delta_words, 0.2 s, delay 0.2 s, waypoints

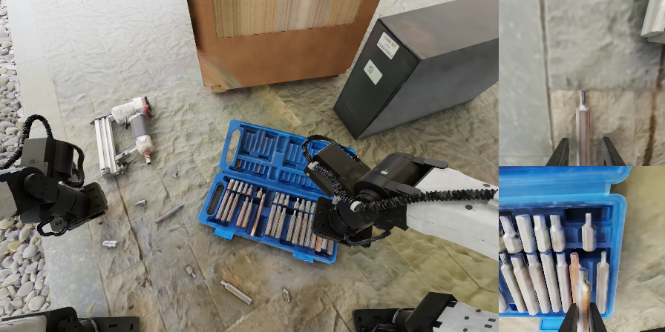R 172 505 126, -2 100 1, 94 2 -33, 10. L -360 547 184, -12 97 19, 87 1 49, 29. Camera 566, 1 87 49, 100 -1 0

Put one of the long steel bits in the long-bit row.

R right 4 down 11 near 4 tipnear 1 ccw 2 tipright 1 close 10 L left 3 down 2 away 2 tipaway 1 close 1
